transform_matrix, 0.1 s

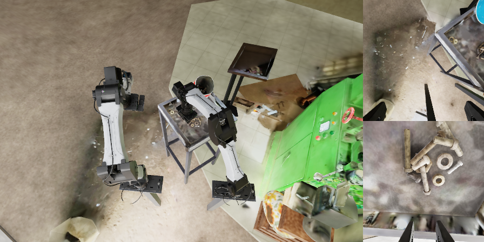R 342 31 70, -4 0 -100, -71 -71 3, 27. L 268 271 302, 47 -1 -88, -1 -100 1, 95. Camera -191 20 988, 50 3 -87, 8 -100 1
right matrix: 0.707 -0.706 -0.043 0.342 -0.706 -0.708 0.001 0.031 -0.031 0.030 -0.999 0.070; gripper: 0.027
left matrix: 0.885 -0.010 0.466 0.268 -0.003 -1.000 -0.015 0.271 0.466 0.012 -0.885 0.302; gripper: 0.095

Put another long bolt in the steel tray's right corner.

right matrix: 0.696 -0.718 -0.028 0.343 -0.718 -0.695 -0.022 0.021 -0.004 0.036 -0.999 0.067; gripper: 0.026
left matrix: 0.884 -0.010 0.467 0.268 -0.003 -1.000 -0.015 0.271 0.467 0.012 -0.884 0.302
